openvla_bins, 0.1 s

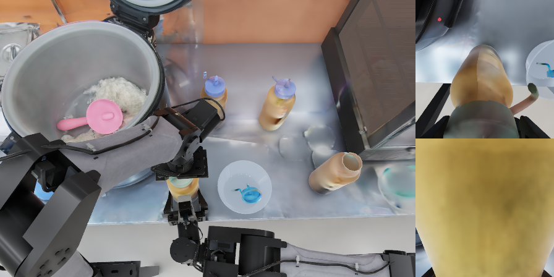R -69 153 829, -14 -89 44, 99 -12 7, 74. L -61 84 702, -2 40 92, 100 -6 5, 70. Camera 885, 2 -40 -92

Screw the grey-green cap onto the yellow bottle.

128 128 128 128 128 128 94 128 128 128 128 128 128 195
